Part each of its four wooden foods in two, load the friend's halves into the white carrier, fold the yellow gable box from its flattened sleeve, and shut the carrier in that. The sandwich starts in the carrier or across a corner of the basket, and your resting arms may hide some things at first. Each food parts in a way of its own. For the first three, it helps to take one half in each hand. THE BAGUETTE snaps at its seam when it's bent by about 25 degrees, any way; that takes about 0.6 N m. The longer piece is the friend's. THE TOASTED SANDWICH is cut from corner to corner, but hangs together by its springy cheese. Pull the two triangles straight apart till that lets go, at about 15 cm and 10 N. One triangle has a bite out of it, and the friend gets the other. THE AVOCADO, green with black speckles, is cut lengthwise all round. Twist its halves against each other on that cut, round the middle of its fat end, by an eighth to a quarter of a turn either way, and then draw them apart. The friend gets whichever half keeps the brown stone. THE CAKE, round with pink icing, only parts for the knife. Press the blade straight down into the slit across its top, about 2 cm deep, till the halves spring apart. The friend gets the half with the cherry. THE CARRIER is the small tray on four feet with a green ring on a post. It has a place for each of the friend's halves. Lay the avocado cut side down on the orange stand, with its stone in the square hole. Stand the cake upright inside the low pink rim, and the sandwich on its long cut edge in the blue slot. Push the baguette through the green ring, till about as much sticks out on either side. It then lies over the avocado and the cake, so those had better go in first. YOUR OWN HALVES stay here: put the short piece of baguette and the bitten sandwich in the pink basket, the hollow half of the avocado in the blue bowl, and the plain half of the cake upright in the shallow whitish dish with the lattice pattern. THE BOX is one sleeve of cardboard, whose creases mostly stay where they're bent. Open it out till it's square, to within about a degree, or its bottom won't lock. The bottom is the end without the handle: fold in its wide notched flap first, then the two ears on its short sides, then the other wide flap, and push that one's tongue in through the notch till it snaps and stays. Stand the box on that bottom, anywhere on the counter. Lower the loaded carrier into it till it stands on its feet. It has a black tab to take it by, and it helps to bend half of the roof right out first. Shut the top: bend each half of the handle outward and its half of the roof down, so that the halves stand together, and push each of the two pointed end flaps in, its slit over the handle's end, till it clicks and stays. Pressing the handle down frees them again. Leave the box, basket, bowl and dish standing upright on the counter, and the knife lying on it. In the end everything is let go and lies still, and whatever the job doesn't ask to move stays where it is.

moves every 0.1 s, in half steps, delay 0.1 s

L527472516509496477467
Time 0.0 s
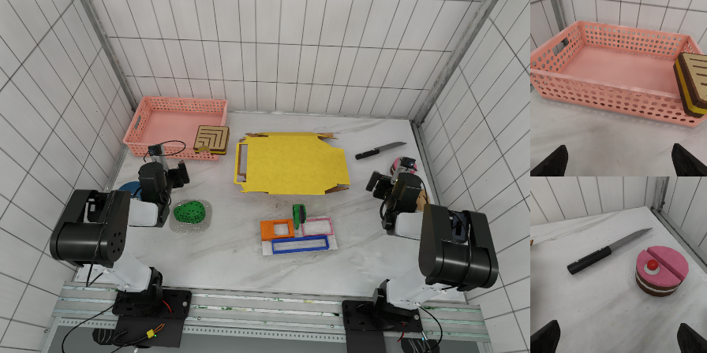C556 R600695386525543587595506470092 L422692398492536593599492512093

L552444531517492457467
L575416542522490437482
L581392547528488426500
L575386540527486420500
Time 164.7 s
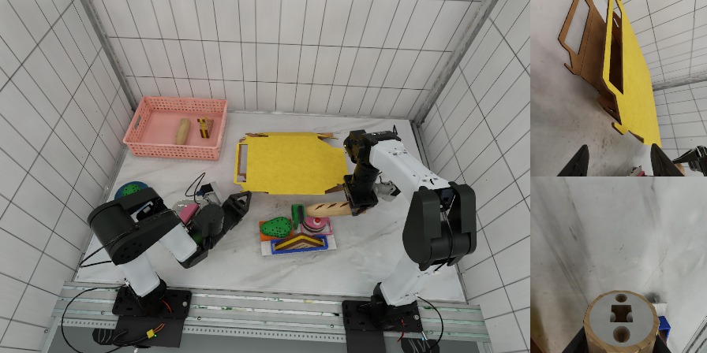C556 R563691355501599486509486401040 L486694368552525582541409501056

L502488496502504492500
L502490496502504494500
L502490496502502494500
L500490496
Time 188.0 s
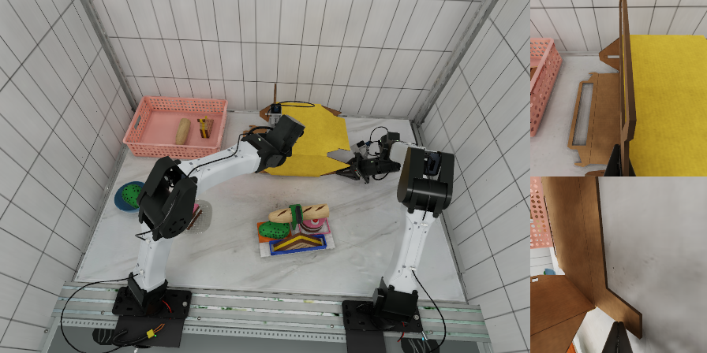C556 R563713403422558522558581491000 L507673409502558582600501497003

R503546482485500489500 L502494502
R503544482485500489500 L502494502
R503546482485500489500 L502494502
R503544482485500489500 L502494502
R505544482485500489500 L502494502
R503544482485500489500 L502494502
R503546482485500489500 L502494502
R503546482485500489500 L502494502
R503544482485500489500 L502494502
R503544482485500489500 L502494502
R505544482485500489500 L502494500
R505546482485500489500 L502496500
R501522484494500494500 L502496500
R497498484500498500500 L502496500
R502470494494504504500 L502496500
R508444504490508507500 L502494500
R511436509490510507500 L502494500
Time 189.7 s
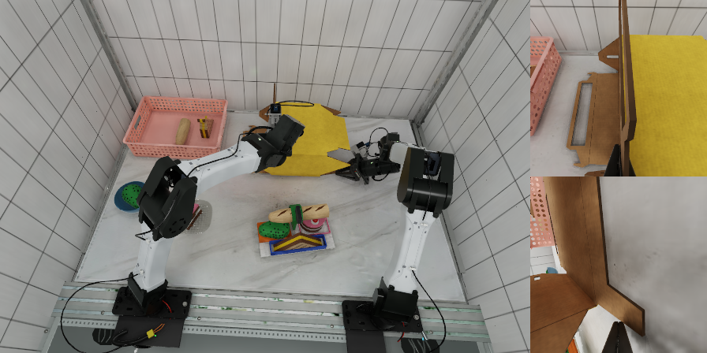C556 R563713402421557521556582489000 L507673409502558582600499498003

R515438543501514516500 L502496500
R516450565510518527500 L504494500502504504498
R514450573514522539500 L504496500500504506498
R514458571513524545500 L504496500500506506498
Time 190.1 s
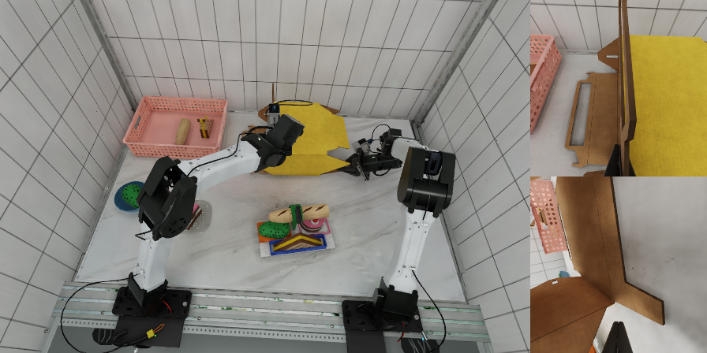C556 R563708405418552523550585484000 L506673409502558582600498499003

R508434560517522543500 L504494500502506506498
R503408552522520539500 L502496498502506506498
R501402542524514529500 L504496496502506506498
R510376539527512520500 L504496496502506506498
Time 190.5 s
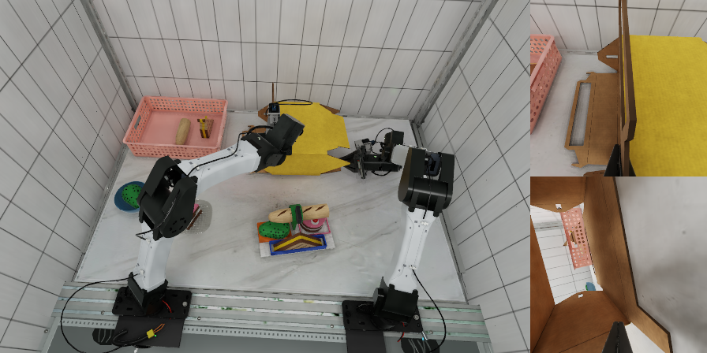C556 R563707411413537533531593478000 L506673409502558582600497499003

R517352541531508514500 L504496498502506506498
R520340533531506510500 L504496496500506506498
R522342525526502506500 L504496498502506506498
R519374519522502503500 L504496496502506506498
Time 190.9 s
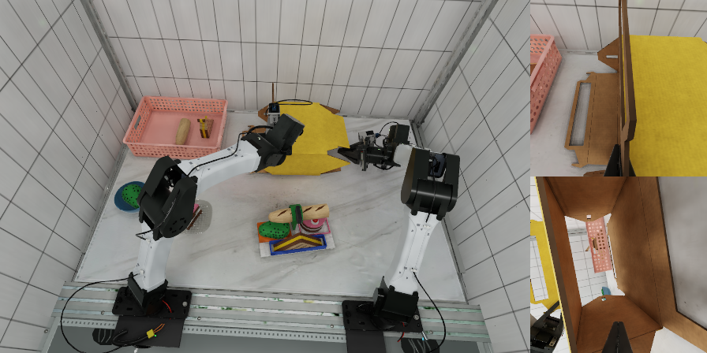C556 R563695415412529539523596482000 L506673409502558582600497500003

R509378515518500501500 L504496496502506506498
R496378508514500501500 L506496496502506506498
R481370509516502499500 L506496496502506506498
R471364512520502497500 L506496496502506506498
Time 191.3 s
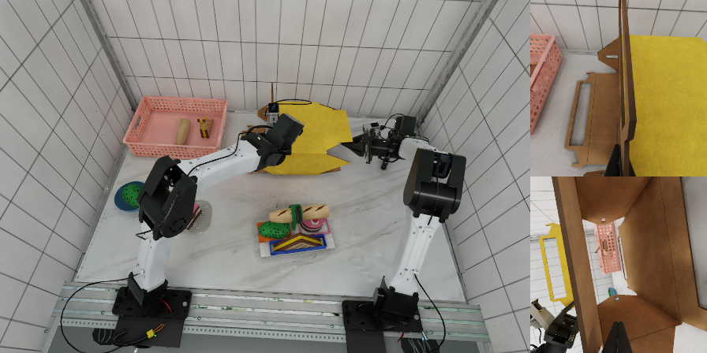C556 R564687416413528540522596482000 L506673409502558582600497500003

R475382512520502495500 L506496496500506508498
R485410513520502495500 L506496496502508508498
R526434500518502497500 L506496496502506508498
R561444486518502499500 L506496496500506506498
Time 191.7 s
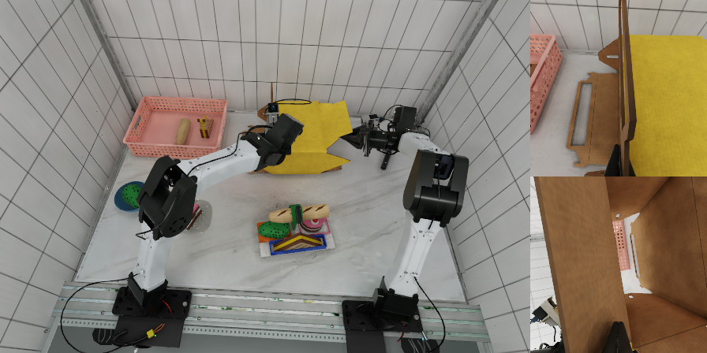C556 R560678416412527540522596482000 L506673410502558582600497500003

R569444480518500499500 L506496496500506506498
R583450473520500497500 L506496496500506506498
R580460465518498495500 L508496494502506506498
R562472466514496495500 L508496494502506506498
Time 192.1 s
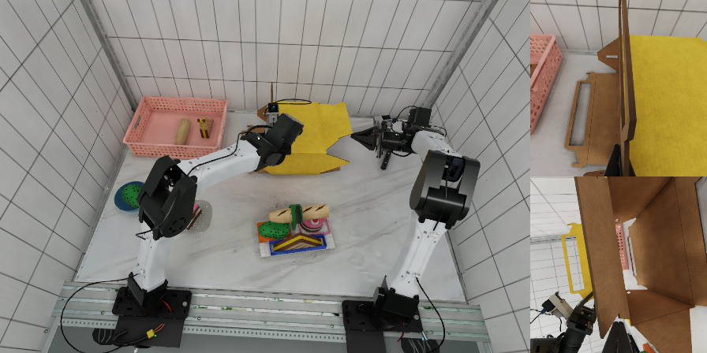C556 R571676413414528542523596483000 L506673410502558582600497500003

R548506461505496490500 L513486477501510514498
R536538458497498482500 L518478461501514520498
R524544462497498480500 L517474457501514524498
R518560467494502474500 L527460450502516532498
